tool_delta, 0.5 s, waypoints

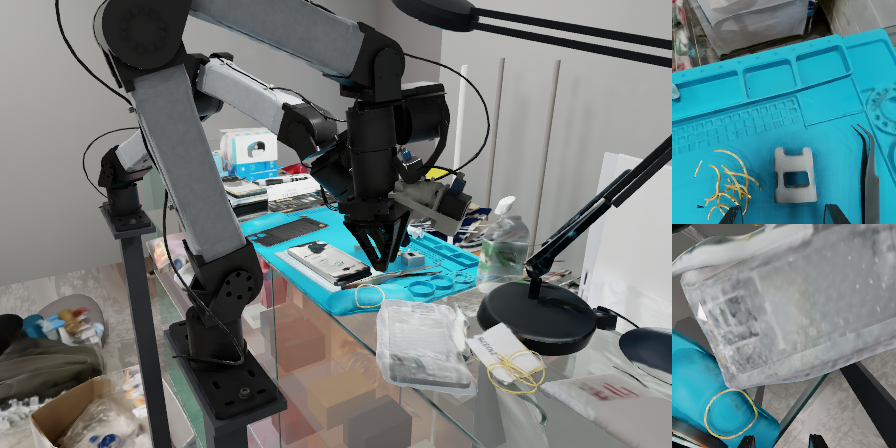R 62 268 603, 12 99 -7, -47 -1 -88, 27. L 106 319 813, 66 72 21, 29 1 -96, 42. Camera 371, 0 34 94, 100 0 0

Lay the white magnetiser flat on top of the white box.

R500500500500500500501 L499503503501502500501
